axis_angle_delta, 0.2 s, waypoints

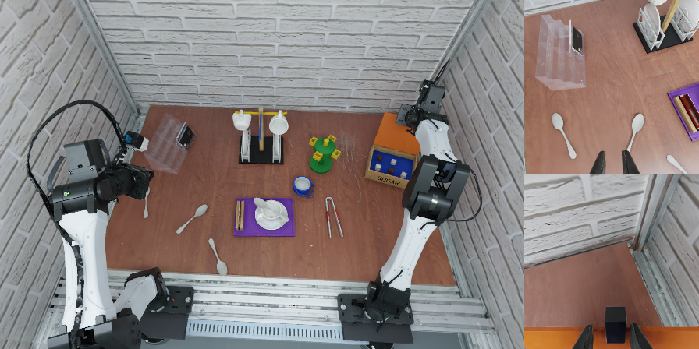R 596 -473 172, 73 -21 -65, -29 -96 -2, 29. L 250 312 289, 68 -20 -70, -29 -96 -1, 14. Camera -150 -5 932, 54 3 -84, 4 -100 -1

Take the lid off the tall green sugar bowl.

right position: -0.3 0.1 0.8; rotation: -0.54 -0.77 -0.35 0.9; gripper: 3.0
left position: 0.0 0.0 0.0; rotation: -0.39 -0.26 -0.88 0.2; gripper: 1.4
